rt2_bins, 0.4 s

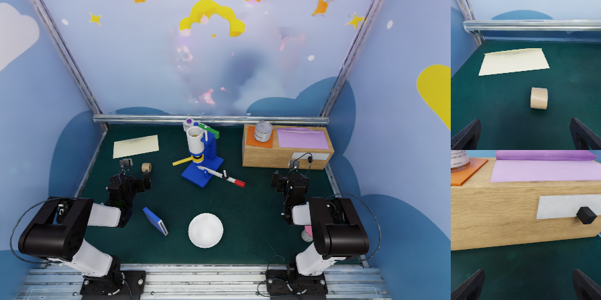R 383 -335 92, 91 -19 -37, -18 -98 4, 94. L 382 312 96, 93 15 -35, 14 -99 -4, 95. Camera -131 -47 880, 63 -2 -77, -1 -100 2

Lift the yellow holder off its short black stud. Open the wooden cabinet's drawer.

0 124 125 129 135 154 138 2 130 117 125 100 142 115 0
